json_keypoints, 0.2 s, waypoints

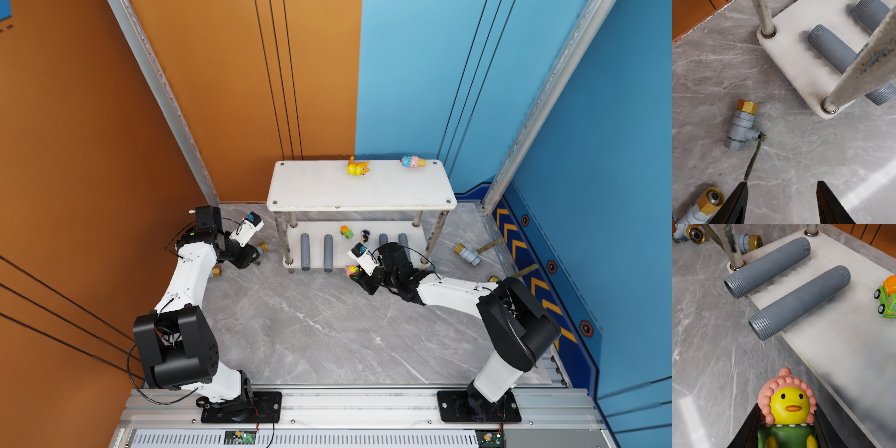R 346 -2 103, 47 65 -60, 80 -60 -1, 35. L 380 319 175, 51 -27 -82, -58 -81 -10, 50. Camera -124 53 893, 65 1 -76, 0 -100 -1
{"right": {"points": [289.5, -79.3, 174.8, 324.3, 14.7, 103.2, 368.7, -18.2, 102.9]}, "left": {"points": [318.8, 350.7, 273.3, 359.7, 290.6, 171.7, 400.5, 346.8, 178.8]}}

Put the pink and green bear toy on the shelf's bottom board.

{"right": {"points": [325.2, -74.8, 191.9, 388.4, -2.3, 119.4, 402.0, -16.9, 119.4]}, "left": {"points": [364.7, 358.0, 258.1, 379.7, 301.6, 147.5, 428.4, 352.6, 150.6]}}
